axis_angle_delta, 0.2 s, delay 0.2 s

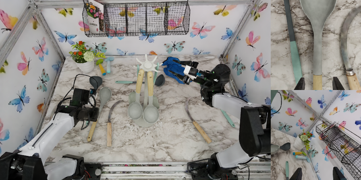R 379 -128 304, 39 91 13, 69 -38 62, 44. L 268 259 88, 45 -9 -89, -22 -98 -2, 35. Camera -106 31 835, 56 1 -83, 0 -100 -2

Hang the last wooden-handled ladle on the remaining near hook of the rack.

right position: -0.4 0.5 0.4; rotation: -0.29 -0.47 0.83 2.6; gripper: 4.5
left position: 0.0 0.0 0.0; gripper: 3.6
